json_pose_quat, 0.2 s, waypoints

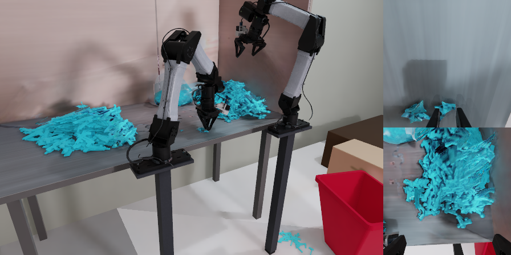R 272 -258 312, 44 -1 -90, -1 -100 0, 95. L 173 14 24, 0 -2 -100, -100 -1 0, 19. Camera -767 620 505, 80 -45 -40, -49 -87 0
{"right": {"position": [0.272, -0.258, 0.312], "rotation": [0.001, 0.974, -0.007, 0.227], "gripper": 0.095}, "left": {"position": [0.173, 0.014, 0.024], "rotation": [0.005, 0.711, -0.703, 0.008], "gripper": 0.019}}

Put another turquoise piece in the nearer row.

{"left": {"position": [0.172, 0.016, 0.017], "rotation": [0.001, 0.714, -0.700, 0.001], "gripper": 0.020}}
